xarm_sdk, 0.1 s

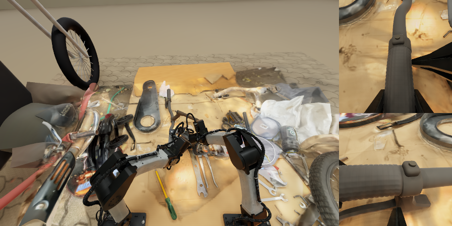R 402 27 44, 7 89 -45, 99 -11 -5, 0. L 348 56 84, 73 5 -68, 7 -100 -1, 33. Camera -74 45 800, 70 3 -72, 1 -100 -3
right.set_servo_cartesian([402.3, 26.6, 44.3, -173.1, -62.9, 77.6])
right.set_gripper_position(0)
left.set_servo_cartesian([348.1, 56.3, 84.4, -179.4, -46.8, 3.4])
left.set_gripper_position(297)

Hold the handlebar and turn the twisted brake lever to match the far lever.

right.set_servo_cartesian([408.9, 25.2, 45.1, -175.6, -62.8, 78.9])
left.set_servo_cartesian([348.2, 56.0, 84.6, -179.4, -46.8, 3.4])
left.set_gripper_position(0)
